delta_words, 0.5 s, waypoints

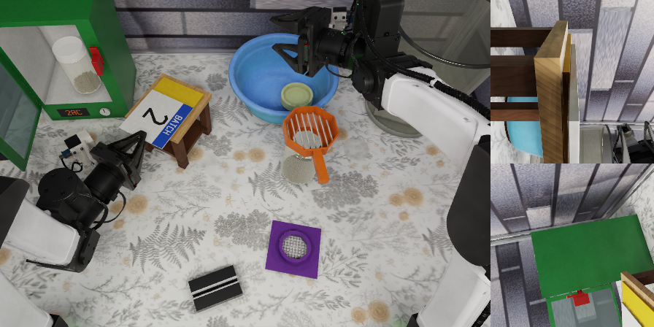R 69 441 525, -80 23 56, 14 97 -21, 51. L -194 569 377, 46 0 89, 0 -100 0, 4. Camera 709, 1 87 49, 100 -2 0

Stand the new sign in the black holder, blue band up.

R left 50 up 20 near 40 tipaway 13 tipright 3 close 1 L left 4 up 16 near 4 tipright 1 close 4
